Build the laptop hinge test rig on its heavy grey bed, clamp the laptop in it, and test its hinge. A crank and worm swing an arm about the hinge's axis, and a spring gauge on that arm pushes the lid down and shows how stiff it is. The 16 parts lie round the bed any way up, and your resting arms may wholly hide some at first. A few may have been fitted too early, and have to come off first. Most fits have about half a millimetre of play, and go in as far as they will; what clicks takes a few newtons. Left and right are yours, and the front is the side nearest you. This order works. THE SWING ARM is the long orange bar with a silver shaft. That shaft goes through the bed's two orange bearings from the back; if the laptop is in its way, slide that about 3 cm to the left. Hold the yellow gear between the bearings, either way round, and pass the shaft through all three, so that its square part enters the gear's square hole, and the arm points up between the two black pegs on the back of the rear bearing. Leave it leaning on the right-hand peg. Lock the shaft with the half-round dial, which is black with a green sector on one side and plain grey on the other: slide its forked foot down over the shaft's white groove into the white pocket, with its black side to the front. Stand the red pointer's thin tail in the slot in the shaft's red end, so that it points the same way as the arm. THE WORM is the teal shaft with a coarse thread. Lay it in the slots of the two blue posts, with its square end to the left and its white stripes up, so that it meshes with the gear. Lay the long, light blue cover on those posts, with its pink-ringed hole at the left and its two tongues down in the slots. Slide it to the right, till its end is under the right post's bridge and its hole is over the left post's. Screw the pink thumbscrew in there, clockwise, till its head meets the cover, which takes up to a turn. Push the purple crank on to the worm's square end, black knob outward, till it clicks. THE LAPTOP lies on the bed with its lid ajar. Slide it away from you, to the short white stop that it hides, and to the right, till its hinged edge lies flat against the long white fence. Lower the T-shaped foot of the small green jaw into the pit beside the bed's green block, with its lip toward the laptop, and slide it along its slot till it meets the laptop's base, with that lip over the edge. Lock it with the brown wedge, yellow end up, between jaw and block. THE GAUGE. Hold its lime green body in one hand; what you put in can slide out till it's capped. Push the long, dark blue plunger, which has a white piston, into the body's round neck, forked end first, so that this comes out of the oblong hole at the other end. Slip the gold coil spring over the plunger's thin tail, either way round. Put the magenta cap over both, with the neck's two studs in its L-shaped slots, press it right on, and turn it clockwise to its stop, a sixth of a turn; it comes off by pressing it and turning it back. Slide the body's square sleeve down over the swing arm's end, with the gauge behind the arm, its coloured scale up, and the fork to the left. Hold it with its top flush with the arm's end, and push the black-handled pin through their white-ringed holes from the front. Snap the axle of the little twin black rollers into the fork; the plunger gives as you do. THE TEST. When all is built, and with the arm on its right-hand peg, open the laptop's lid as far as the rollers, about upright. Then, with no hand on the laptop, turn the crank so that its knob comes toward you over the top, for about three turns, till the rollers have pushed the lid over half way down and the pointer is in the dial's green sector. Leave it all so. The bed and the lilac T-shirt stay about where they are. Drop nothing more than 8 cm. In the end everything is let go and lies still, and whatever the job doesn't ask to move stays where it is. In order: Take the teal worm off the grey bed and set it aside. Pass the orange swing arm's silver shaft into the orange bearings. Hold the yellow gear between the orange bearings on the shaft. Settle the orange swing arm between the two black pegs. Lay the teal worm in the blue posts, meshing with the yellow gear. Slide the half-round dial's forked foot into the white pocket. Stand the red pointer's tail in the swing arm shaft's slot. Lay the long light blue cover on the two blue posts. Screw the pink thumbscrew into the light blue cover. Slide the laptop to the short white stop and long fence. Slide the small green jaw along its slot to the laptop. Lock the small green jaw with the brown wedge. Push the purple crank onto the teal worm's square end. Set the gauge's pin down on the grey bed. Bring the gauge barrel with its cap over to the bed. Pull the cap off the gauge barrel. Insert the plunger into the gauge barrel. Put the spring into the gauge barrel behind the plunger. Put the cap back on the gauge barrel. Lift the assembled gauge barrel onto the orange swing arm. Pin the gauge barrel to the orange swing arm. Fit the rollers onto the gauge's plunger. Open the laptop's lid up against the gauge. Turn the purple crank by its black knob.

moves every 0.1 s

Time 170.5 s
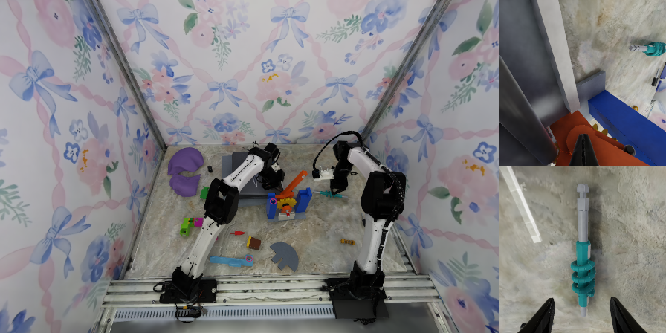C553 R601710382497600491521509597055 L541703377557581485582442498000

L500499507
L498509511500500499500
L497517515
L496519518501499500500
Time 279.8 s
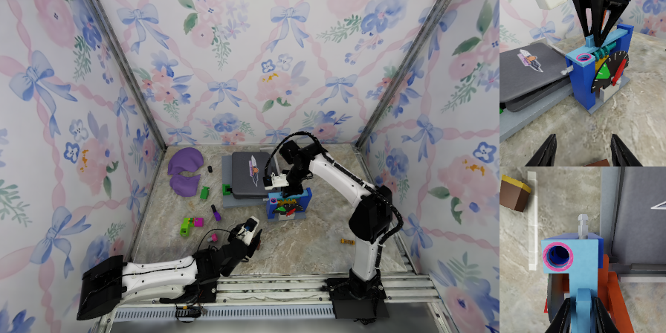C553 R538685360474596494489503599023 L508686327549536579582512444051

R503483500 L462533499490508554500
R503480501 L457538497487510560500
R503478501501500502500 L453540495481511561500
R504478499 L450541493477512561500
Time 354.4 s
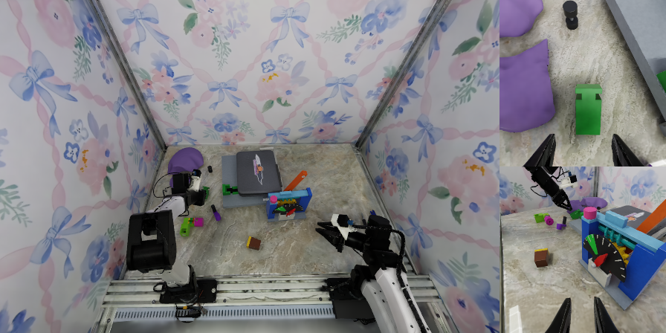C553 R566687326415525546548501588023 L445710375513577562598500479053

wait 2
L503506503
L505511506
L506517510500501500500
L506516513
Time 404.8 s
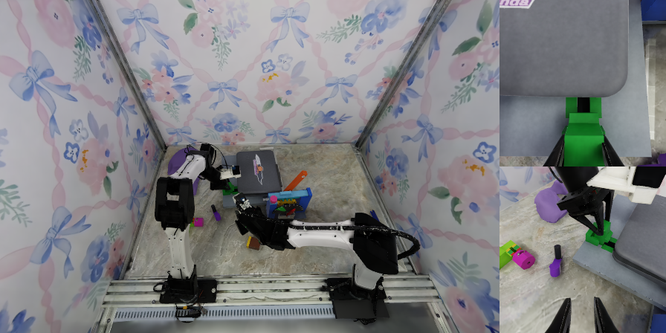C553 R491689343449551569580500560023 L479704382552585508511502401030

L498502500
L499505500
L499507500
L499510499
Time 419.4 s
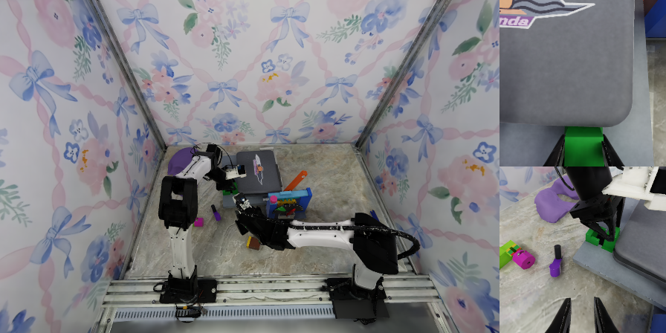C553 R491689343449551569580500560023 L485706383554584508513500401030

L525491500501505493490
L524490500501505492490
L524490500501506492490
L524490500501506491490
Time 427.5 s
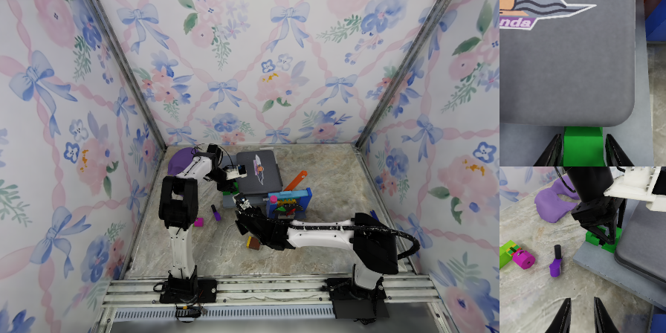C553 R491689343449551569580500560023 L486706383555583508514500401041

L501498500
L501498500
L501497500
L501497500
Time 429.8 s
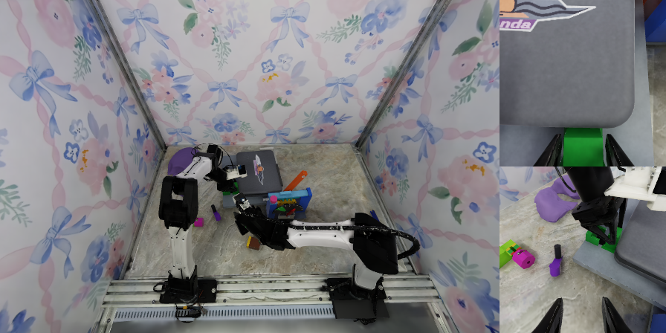C553 R492690343449552568579498561048 L486706383556582508514500401041

R520524479490484478519 L497494499
R528530470486478471500 L497493499
R533530462482472468500 L495493499
R537531459479469467500 L494492499
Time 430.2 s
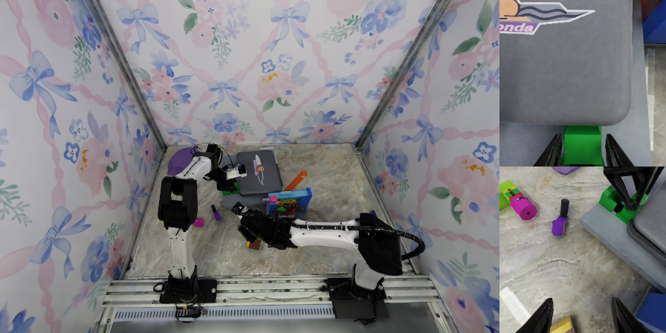C553 R499699335454573551563487576057 L486705383556582509514501401041

R536530459476470469500 L493490499
R535528458475471472500 L493488500
R532525462476475477500 L494487500
R530526466477479480500 L494486501500501500500
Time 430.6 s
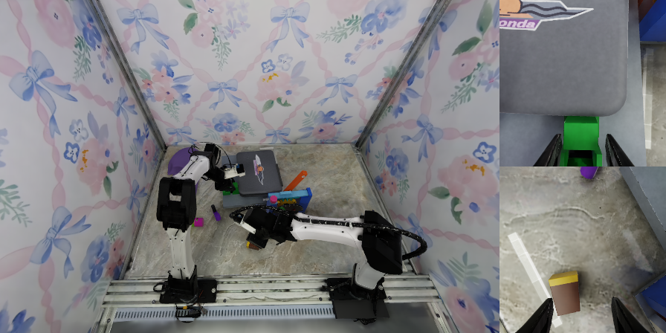C553 R507705326464590524539491591057 L484703382556583508515500401041

R525525473480485483500 L494486498500499501500
R521521478484489487500 L493485496500498502500
R515513484489493491500 L493485491499496503500
R511507489492495494500 L493486486497493504500
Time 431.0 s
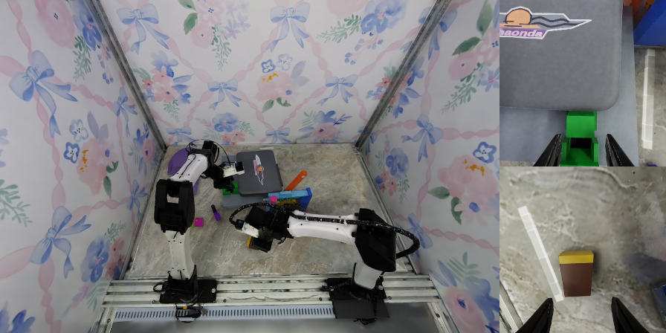C553 R511709321472595511529498596057 L484697382556582510516502401041

R508505493494497496500 L489486473494483509500
R507505495495498496500 L485485462491474513500
R507505496495499496500 L485483458493471514500
R507505496496500496500 L489481461496472513500
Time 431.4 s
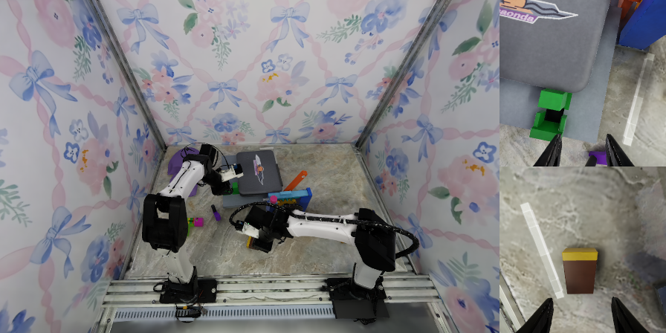C553 R512710320473596509528499596057 L482690369547587516535498406041

R506504497496500497500 L490490471497477511500
R505503497498500498500 L490497481497481509500
R503501498 L490505493497486507500
L491508499497490506500
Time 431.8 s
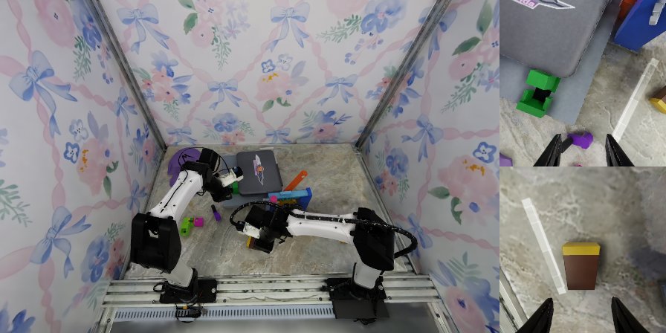C553 R513710320475597506528501596057 L481686361540589521549498413041

L493508503498494505500
L494506504499496505500
L495506503500497504500
L495506503500498504500
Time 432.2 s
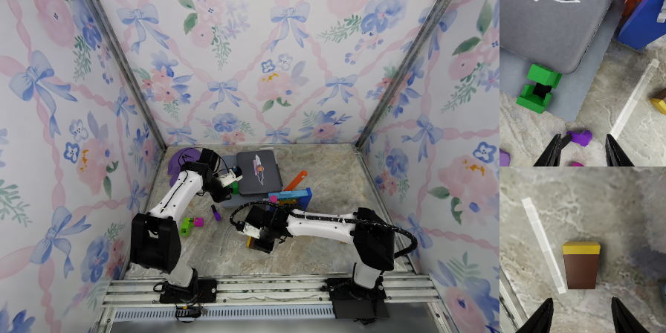C553 R513710320476597506528501596057 L480687361538590521552498414041

L496505503500499504500
L498504503
L499503503
L500502502
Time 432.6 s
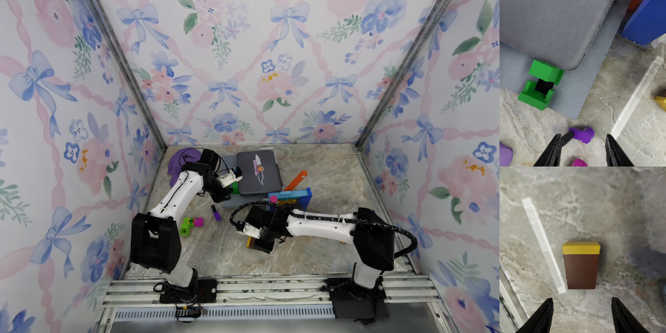C553 R513710320476597506528501596057 L479687361535591522552500415041

L500502502
L501502502
L501501502
hold
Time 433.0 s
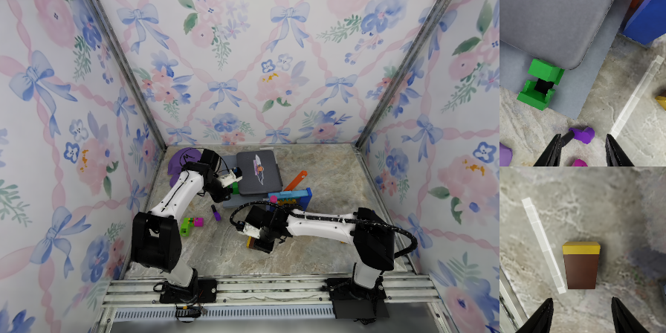C553 R513710320476597506528501596057 L479688361535591521552500415041

hold
L501498501
L501498501
L501498501
L501498501
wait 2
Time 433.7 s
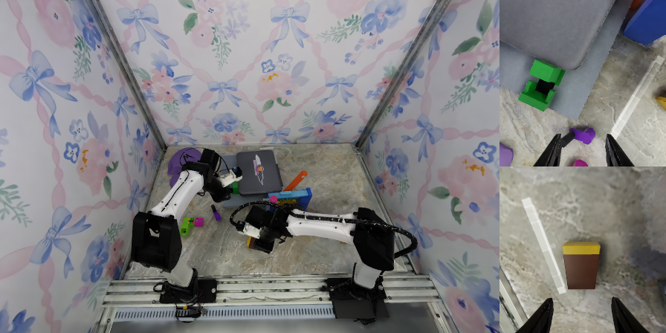C553 R513710320476597506528501596057 L479688362535591522552500415041

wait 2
R498506499
R497512498
R496519499
R495524500
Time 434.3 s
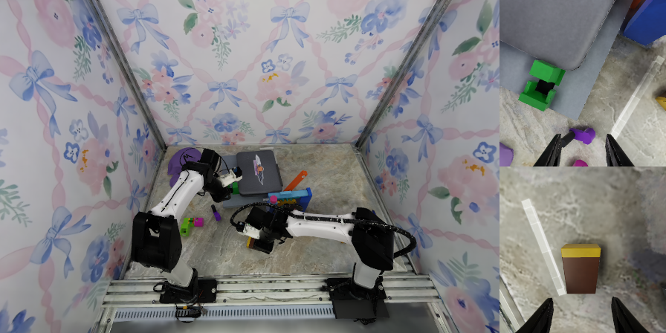C553 R513713320475597506528501596057 L479688362535591522552500415041

R495525500
R495518500
R495514500
R494512500
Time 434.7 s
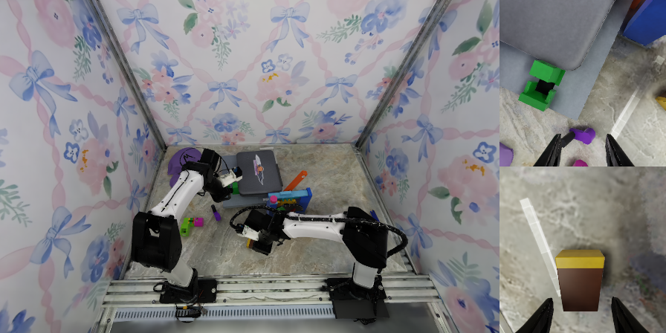C553 R512718320475597507528501596057 L479688362535591522552500415041

R496514499
R497516498
R498513497
R497512498
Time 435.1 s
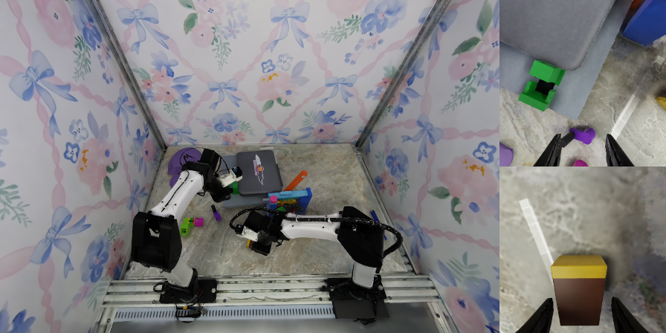C553 R511720321475597507528501596057 L479688362535591522552500415041

R497512498
R498511497
R499509497
R499507497
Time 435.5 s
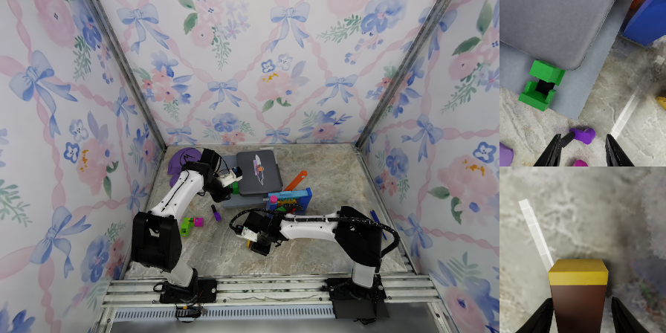C553 R511722321474596507528501596057 L479688362535591522552500415041

R499506497
R499506497
R500506496
R500505497
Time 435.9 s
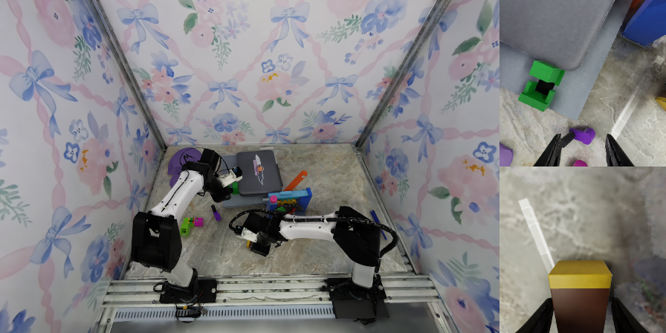C553 R511723320475597506528501596057 L479688362535591522552500415041

R500502498
hold
hold
hold
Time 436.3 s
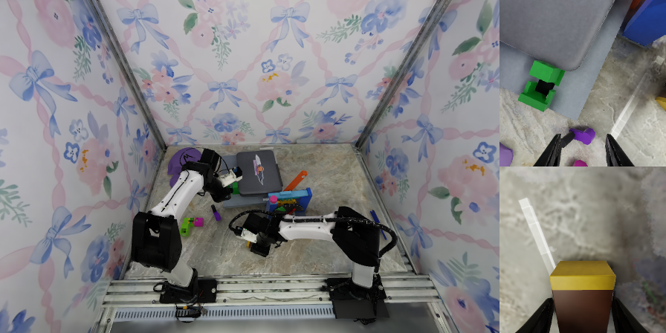C553 R511723320475597506528501596057 L479688362535591522552500415041

R500500500499500500464
R500500500499500500464
R500500500499500500481
R500500500500500500487
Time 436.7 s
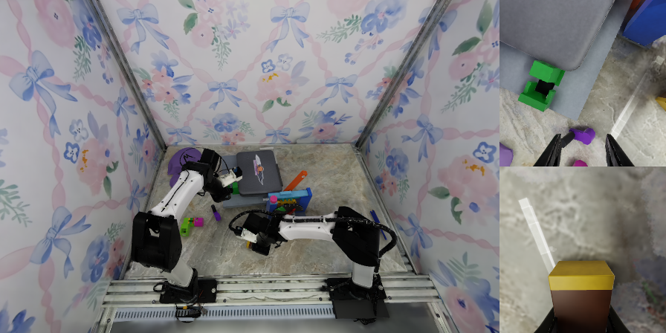C553 R511723320475597506528501596036 L479688362535591522552500415041

R500500500500500500487
R500500500500500500487
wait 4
R500491500 L507497492495495494512
R500482501 L516494485490490488512
R504460506502505511490 L528489472480483480508
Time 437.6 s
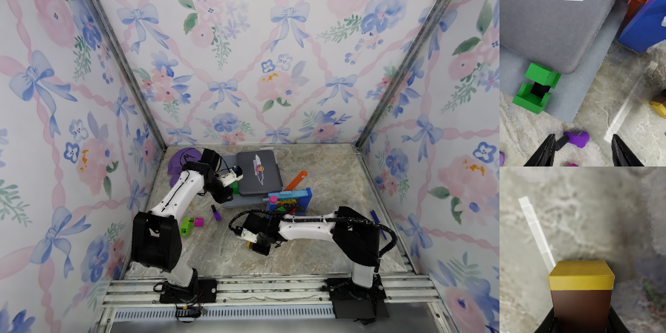C553 R511723320476597506528501596036 L482687361540590520556493417053

R507439513504510523490 L537484460472479474500
R514422518508514536490 L543479450464476472500
R516415524511516545490 L547476444458475471500
R512427523511514542490 L546477444455478474500
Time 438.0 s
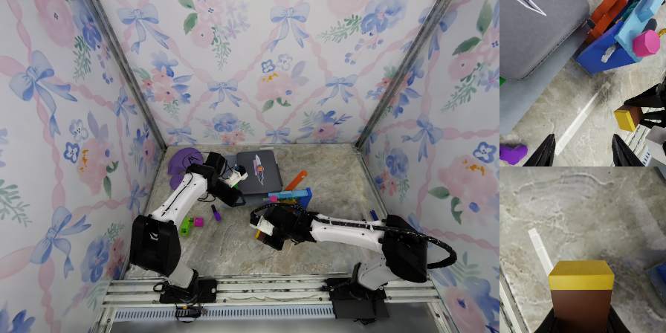C553 R520705323452586516541506591036 L496682350560580505564456437053

R507438520511511538490 L542479445453481476500
R500452516509508530490 L535482453458485482500
R499461512508505524490 L529484458462488486500
R494468510507503517490 L520486468471492490500
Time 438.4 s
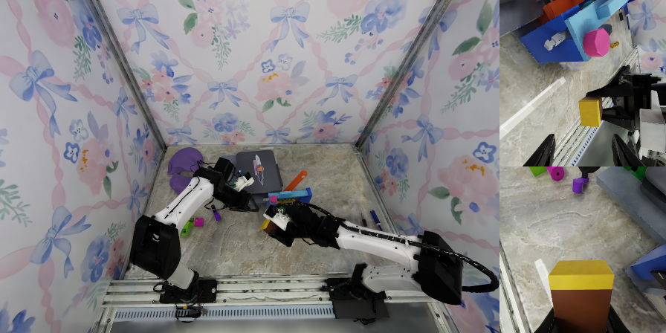C553 R524696326435572525547511588036 L507678339574566488560427468053

R492473509506501513490 L514489475478494493500
R492478507505501510490 L506492483486496495500
R494480506504501508490 L502495487491498497500
R495481506504501508490 L500497490494499498500
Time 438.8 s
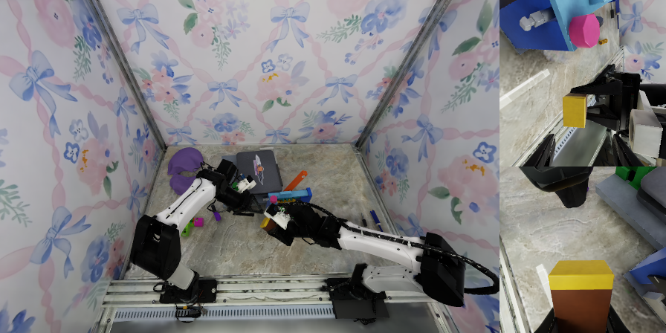C553 R523694327433569526547512587036 L510676335577561482558421480053

R495482506504500507490 L499497492496500498500
R495484505504500507490 L498498492497500499500
R497489504503500505490 L498498492
R498494502502500502490 L498499493
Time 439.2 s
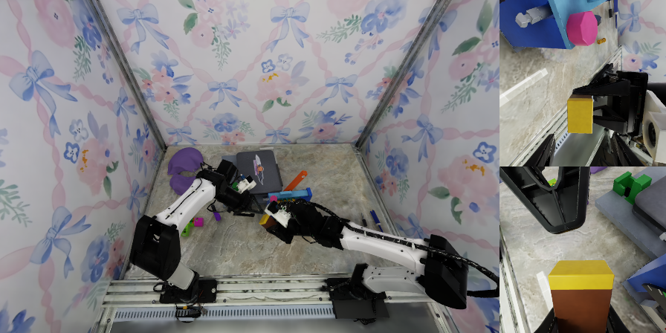C553 R521690328429564529546512588036 L510676335578560482557420481053

L498499495
L499500497
L499500498
hold
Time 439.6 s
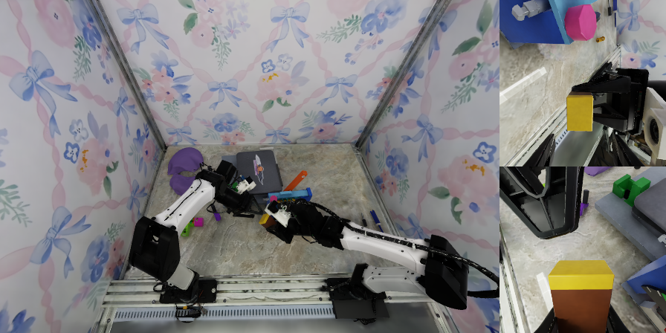C553 R521690328428564529546512588036 L510676334578559481557419482053

hold
hold
hold
L503504500501499499500
L506507499
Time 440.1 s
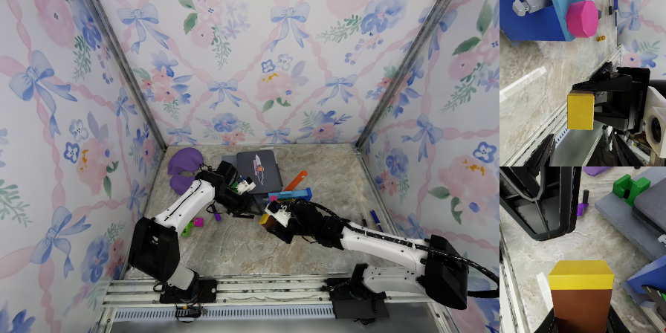C553 R521690328428564529546512588036 L510676333578559481557419484053

L507506499
L509504502503499499500
L509504504504499498500
L508505504504498498500
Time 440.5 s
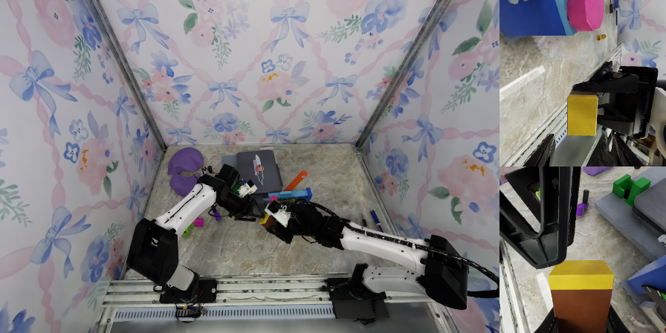C553 R521690328428564529546512588036 L512678331579559481556419484053

L508505504504498499500
L508505505504498499500
L508504505504499499500
L506504506504499499500
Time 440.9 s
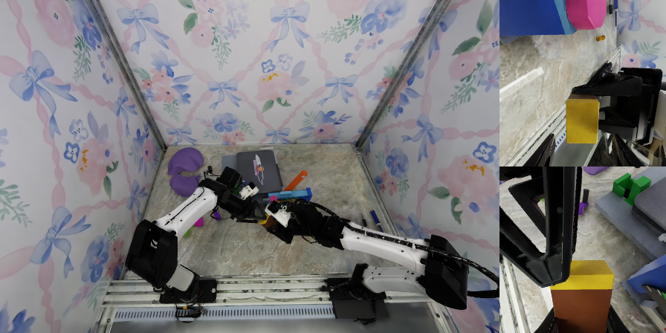C553 R522690328429564529546513588036 L514680331580558482556418484053

L504502507504499500500
L503501507504499500500
L502501506504499500500
L502501505503499500500
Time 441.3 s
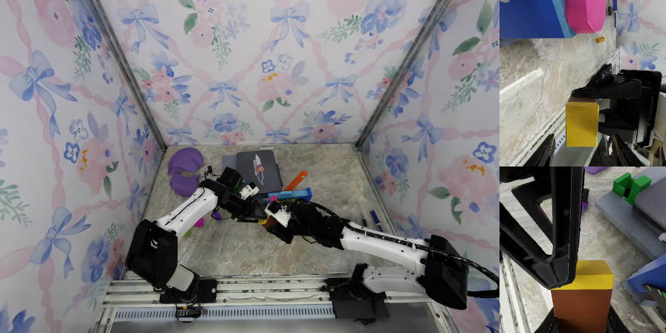C553 R522690328429564529546513588036 L514680331580557482555418484053

L502501505503500500500
L502501504
L501501504
L500501503
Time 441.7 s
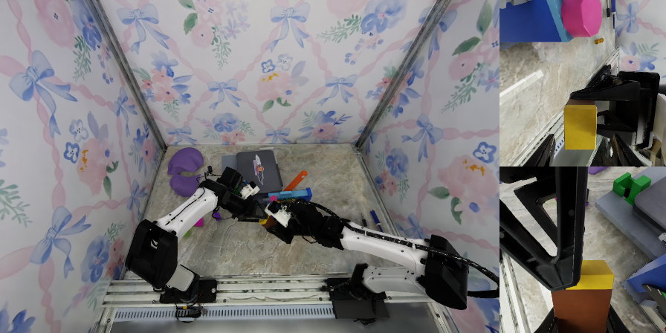C553 R522690328429564529546513588036 L515680332580557483555418483053

L500502503
L500501502
L500501502
hold
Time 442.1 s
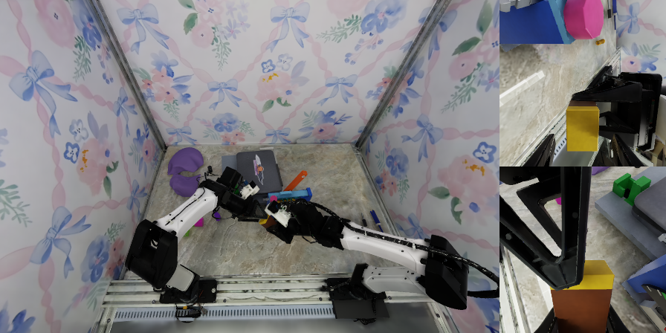C553 R521690328429564529546513588036 L515680332580558484555418483053

L503502501
L506504500
L505504500
L506506499
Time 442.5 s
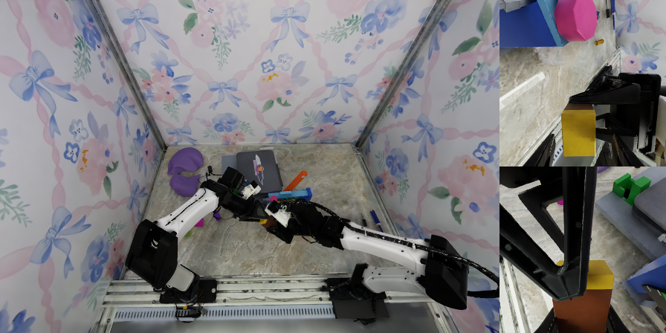C553 R521690328429564529546513588036 L516680332580558484554419480053

L506509499
L506510498498498502500
L505511498497498502500
L504511499497498502500
